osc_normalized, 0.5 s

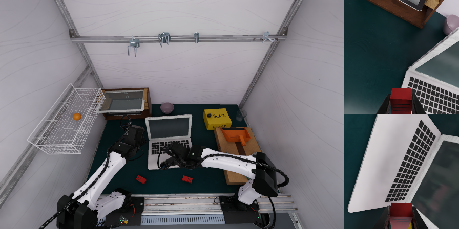R 219 20 140, 52 22 -82, 70 44 56, 26. L 306 252 186, 70 10 -71, 38 -89 25, 27. Camera -134 52 890, 66 0 -75, -1 -100 0

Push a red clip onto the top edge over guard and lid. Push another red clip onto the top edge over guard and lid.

[0.321, -0.119, 0.270, 0.490, -0.014, -0.615, 1.00, 0.397, -0.360, 0.508, 0.386, -0.603, -0.198, 1.00]
